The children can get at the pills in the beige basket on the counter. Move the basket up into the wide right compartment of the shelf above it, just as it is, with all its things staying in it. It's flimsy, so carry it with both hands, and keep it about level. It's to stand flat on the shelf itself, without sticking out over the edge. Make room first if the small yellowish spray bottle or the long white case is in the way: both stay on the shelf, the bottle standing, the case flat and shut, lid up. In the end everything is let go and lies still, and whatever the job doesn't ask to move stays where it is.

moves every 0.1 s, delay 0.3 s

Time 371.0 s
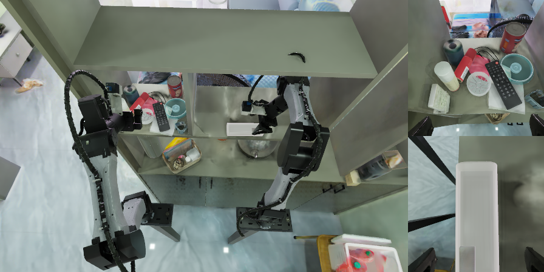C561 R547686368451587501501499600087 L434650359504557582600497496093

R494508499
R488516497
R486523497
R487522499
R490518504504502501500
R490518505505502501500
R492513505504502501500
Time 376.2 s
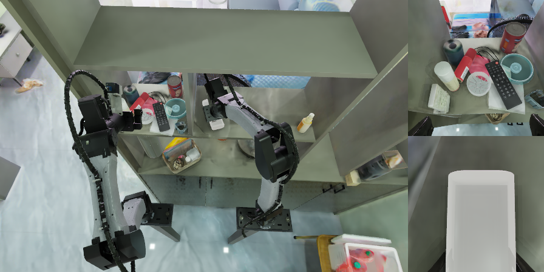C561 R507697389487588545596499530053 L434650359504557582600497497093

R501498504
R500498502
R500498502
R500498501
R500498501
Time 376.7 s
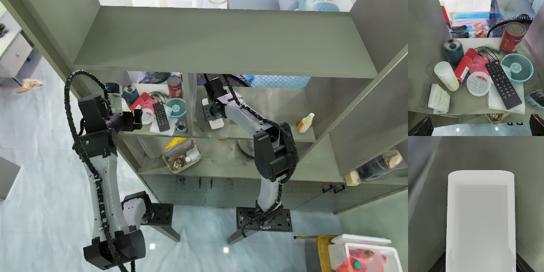C561 R507698390487587547596499529053 L434650359504557582600497497093

R499498501
R499498501
R500498501
R500498500
R500498500
hold
R500498500
R500498500500500500522
R500498500500500500522
R500498500500500500516
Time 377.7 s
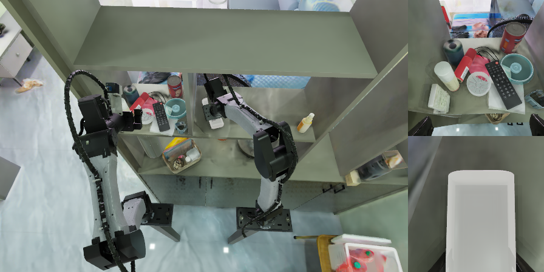C561 R507698391487587547596499529056 L434650359504557582600497497093

hold
R501501498
R501501498
R501487497 L504514498499499499500
R502473495 L508527495497498499500
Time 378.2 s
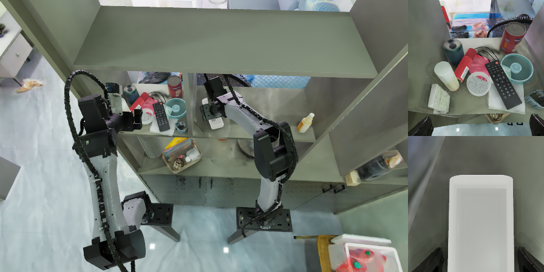C561 R507697391487587547596499529074 L434650359504557582600497497093

R503465491 L512539493496497498490
R505463487 L512539493497496498490
R508465481 L509536495498495499494
R512471472 L507535496499494499493
R514477464 L507535497499493499493
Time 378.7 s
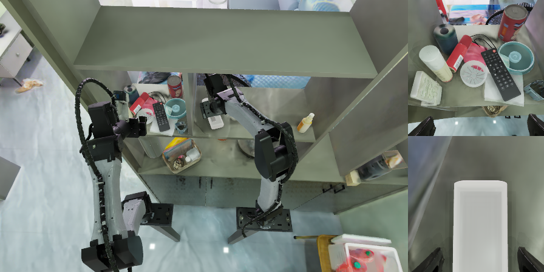C561 R508691390487588546596498529074 L438663356505563578600496496084

R516485457502501501500 L507535497499493498500
R518497453502503502500 L507534497499493498493
R518505455503506503500 L507534497500493498493
R518508459505508504500 L508535497500493498500
R510502476506506504500 L504521500501494499500
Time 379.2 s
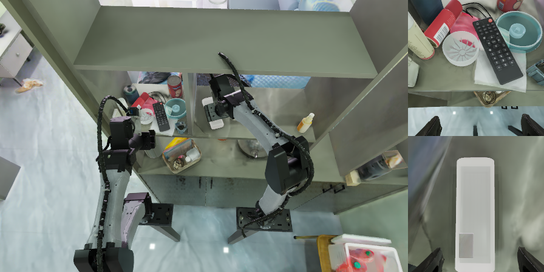C561 R513684377488587547596498529074 L444680353504568573600494500075

R507504480507507506500 L503520500501493498493
R507510479509508506500 L504522501501493498493
R511518469508509507500 L509534497499494498500
R508510479507508506500 L506525498500495499500
R503511485508508506484 L505523499500494498493
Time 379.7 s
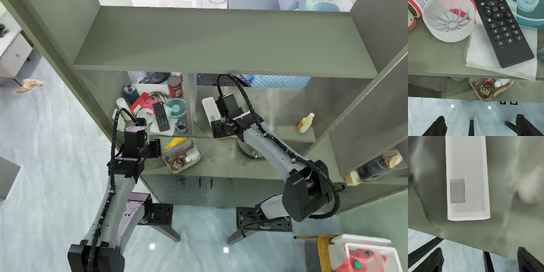C561 R519689363489586550598499522074 L447693350502571570600493504065

R500517487508508506484 L506524501501493498493
R501530478507507505491 L510533498499493498500
R502520485506507505500 L507527498499494498500
R499518489507507506484 L506525499500493498493
R496520491508507507484 L508525501501492498493
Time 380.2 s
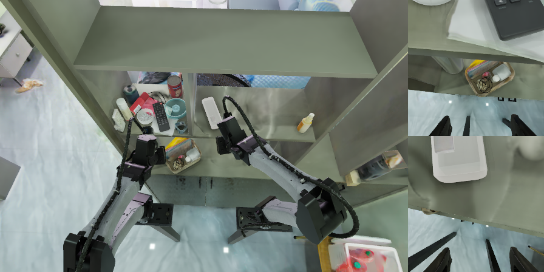C561 R521699351491583554599501516059 L452706347502574567600492506058

R496531485508507506492 L512533498500493498500
R497522490506506505500 L507524500500494498500
R494521497507506506495 L506523501501492498493
R491523502508507507495 L510522503503492497493
R490537497507506505500 L514530500501493497500
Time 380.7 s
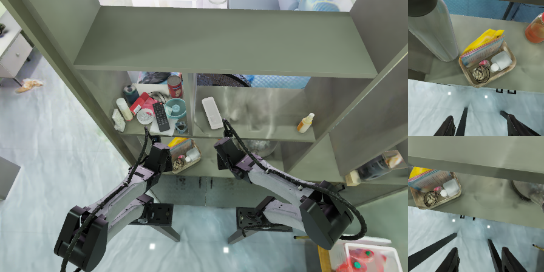C561 R521711343492581557599502511043 L456722343499580560599493510050

R493528498505505504500 L508524500501493497500
R490524505506506506500 L505523504503493497494
R485523511508506508500 L505522509505493496494
R484535508507505506500 L506532507503494497500
R489525505506504506500 L504524505503495497500
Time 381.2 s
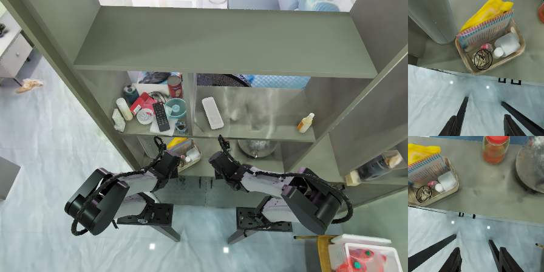C561 R519723341493580559600503508039 L460732341498583556599493515043

R485520510507504508500 L501519512507496496500
R482520514508504509500 L498518520510497495500
R482532512507504506500 L491529518507497497500
R484521510506503506500 L494519515506499497500
R478514519508503508500 L500511521509501495500
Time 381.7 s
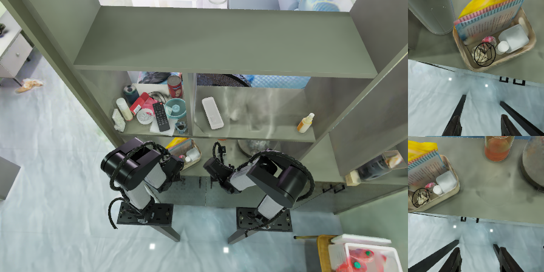C561 R515737343495579561600503505039 L460746340495585553598493519040

R475513525508503509500 L502508525510503495500
R476524526507503507500 L495518519507502497500
R486518518505503505500 L496513512504503499500
R487515521504502504500 L501503511505503498500
R486515526504502504500 L504495510505503498500
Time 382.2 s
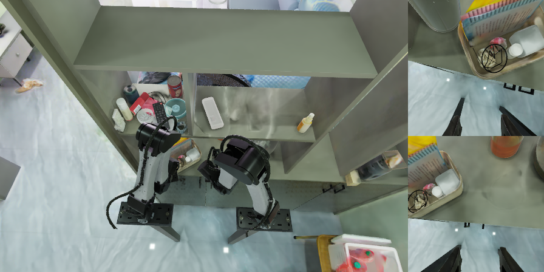C561 R509750347494578563600505504039 L455757344495584554597492523040

R483522531503502502500 L502497505503502499500
R489518520
R489519518 L499501498
R490520518 L498502497
R489524520 L498502496
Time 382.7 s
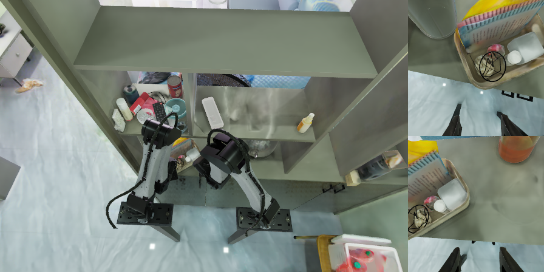C561 R502759358494575566600508500039 L456758347498581558597488520040

R491522517 L498502496
R495515507 L499502497
R497514504498497499500 L499501498
R499514502498498499500
R499516503
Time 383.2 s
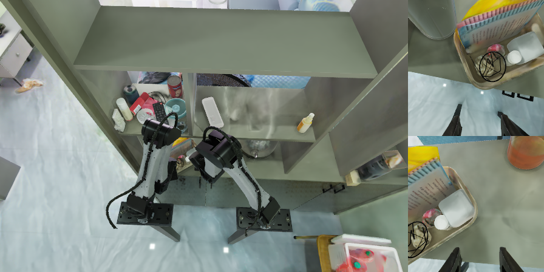C561 R497765367493574567600509500039 L455758347498582558597489520040

R500515502
R500513501498498499500
R501512500498498499500
R501513500497498498500
R501513500497499498500
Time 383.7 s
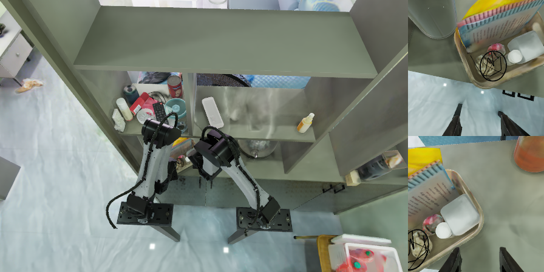C561 R495768371492573568600510500039 L455758347498582558597489520040

R501512499497499498500
R504511496497499498500
R506510493497499498500
R506509493497499498500
R506508493498499499500
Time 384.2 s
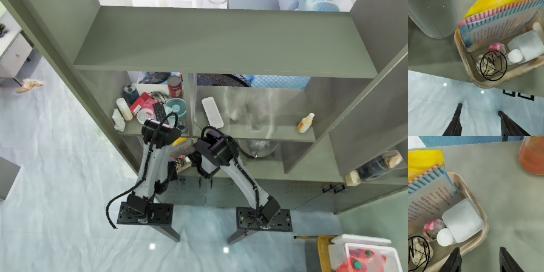C561 R493770373492573568600510501039 L455758346498582558597489520040

R506508493498499499500
R505507494
R504504496
R501501498
hold
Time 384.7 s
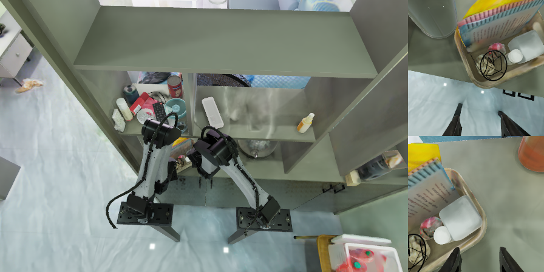C561 R495772372493575566600508501039 L455758346498582558597489520040

hold
hold
hold
hold
hold
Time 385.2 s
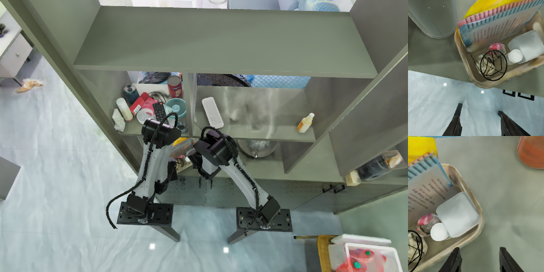C561 R495772372493575566600509501039 L455758346498582558597489520040

R499502503500505499500
R497503507500510499500
R496508513500517499500
R497512516500523499500
R502522514499519498500
R510530510499514497500
R515531509498509496500
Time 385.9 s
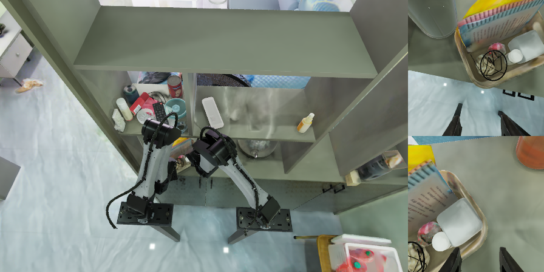C561 R492773376498574567599511491039 L455758346498582558597489520040

R514526512499506496500
R508513515501504498492
R503504515502503499492
R501500509501502499472
R501499505501501499476
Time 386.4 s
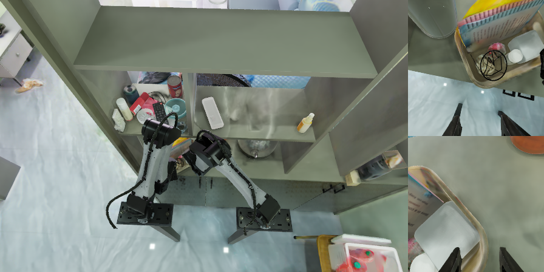C561 R494785380506576565598509481036 L455758346498582558597489520040

R502500502500501498489
R504501500500501497500
R504501500500501497500
R504501500500501497500
R504501500500501497490
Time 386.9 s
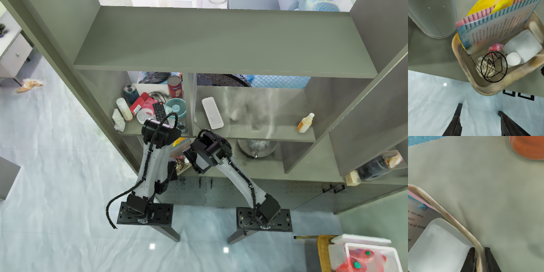C561 R494785382505575566597511480011 L455758346498582558597489520040

R504501500500501497490
R504501500500501497491
R504501500
R504501500
R512499494500504497491
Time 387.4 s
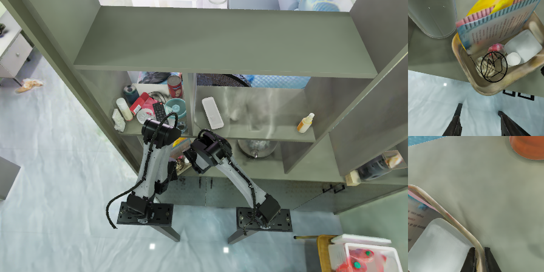C561 R494785382505575566597511480011 L455758346498582558597489520040

R520497488500507497491
R531497481500511497491
R539497475499513497491
R541497473499514496491
R540497473499514496491
R539497473500514496491
R539497473500515496491
R539496472500515496491
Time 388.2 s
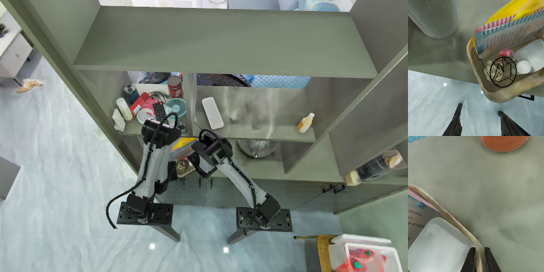C561 R505785374513575565594512467011 L455758346498582558597489520040

R539495472499515496491
R539495472499515496491
R539495472499514496491
R538495472500514496491
R538495471499514496491
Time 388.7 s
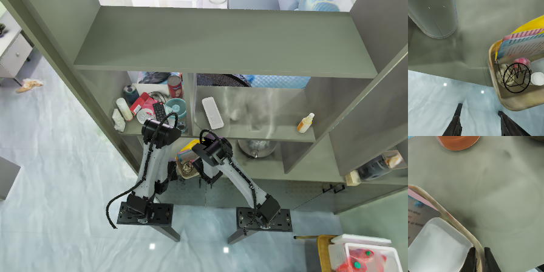C561 R517785364524575562586513450010 L455758346498582558597489520040

R535497474499514496491
R532499476499513496491
R524499482499509496491
R518499487499506496491
R514499490499504495521
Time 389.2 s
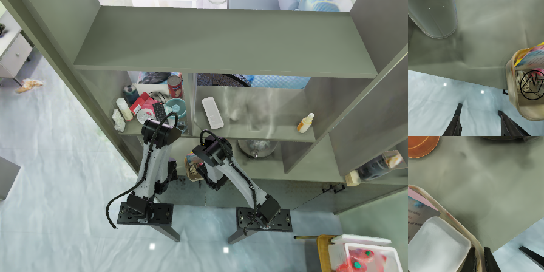C561 R526785356532575558578513439010 L455758346498582558597489520040

R512499491499503495521
R512499492499502495517
R508498494500502497500
R506498496
R505498497
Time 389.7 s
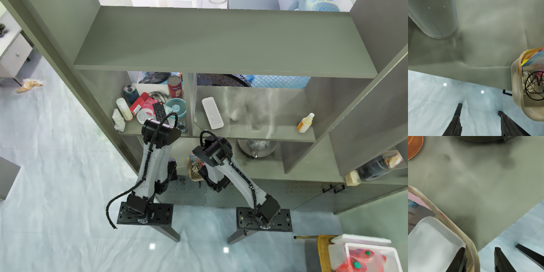C561 R530785354537575555576510435030 L455758346498582558597489520040

R504487499
R504476501
R502466503499499500500
R495460510501498502500
R490470512499490504500
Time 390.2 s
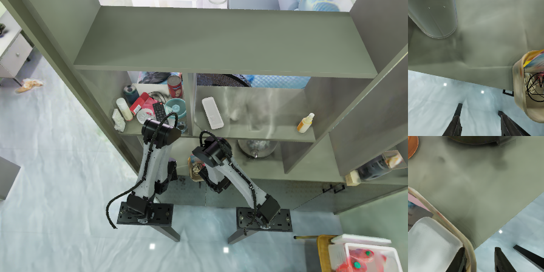C561 R533783351540575554575507435030 L455758346498582558597489520040

R490481511496484505500
R490491508493478506500 L510505501500501500500
R484494509491474508500 L521509503
R476493514492471511505 L530514505500502501500
R471491518494470513505 L531515506500501501500
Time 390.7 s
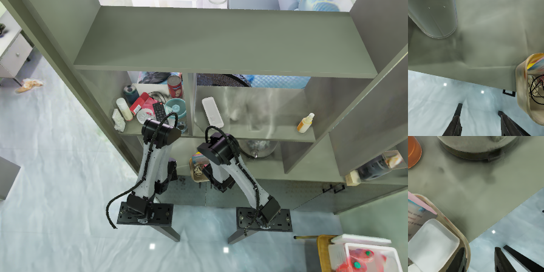C561 R538774349538577552581500441030 L455758346498582557597489520040

R470491518494469514500 L526517504500499502500
R470491516494469513500 L523517501499498502500
R470490517498475512500 L513512500499497502500
R471489517499476512500 L512510500499497502500
R473489516499477512500 L511510501500497503500
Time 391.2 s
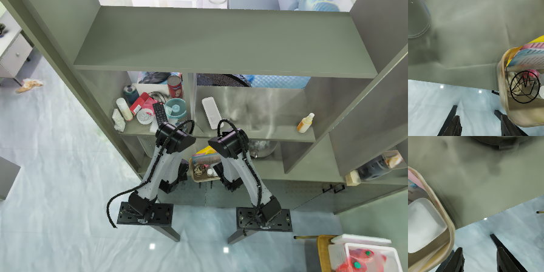C561 R538775347521586546593497464034 L470764348503581558598487512040

R476488514499478511500 L513511502500498503500
R478488516501483510500 L509509500
R477488515502485510500 L506507501500498502500
R478489515502487510500 L503506500500498503500
R479489515503489509500 L506506500
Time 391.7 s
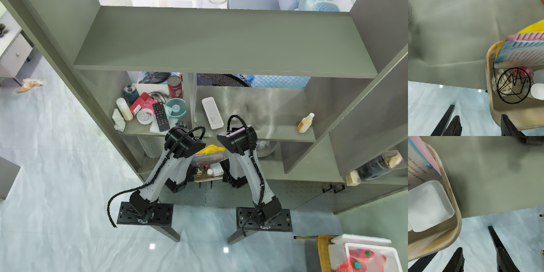C561 R537775347507591541599500484034 L477768349504582558598487512040

R481488515503490509500 L507505500
R482489514503490508500 L506505501
R483488514503491508500 L505505501
R483489514502491508500 L504505500
R483489514503493508500 L502504500
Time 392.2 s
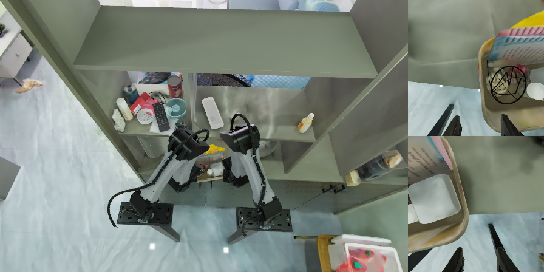C561 R535775347502592540600501492034 L480769349503582557599488512040

R484489515504494508500 L499503500
R483489515504495508500 L497502500
R483489515504495508500 L497501500
R485490514504496507500 L498501500
R490493510503497505500 L498500501
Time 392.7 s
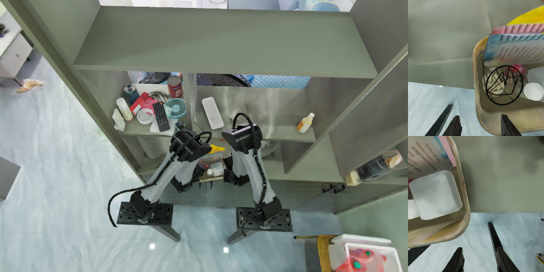C561 R534774347498592538600503497034 L481771349503582557599488512040

R495496506502499503500
R497498504
R498498503
R499499503
R500499502
